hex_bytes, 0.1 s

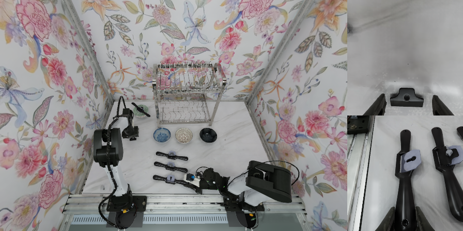R 76 874 213, -84 52 15, 17 -2 99, 26. L -273 866 508, -2 99 16, 99 0 14, 59. Camera 887, 1 78 63, 100 -1 0

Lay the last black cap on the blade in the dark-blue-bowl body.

800800800800800800FFF8008008008008008005CC
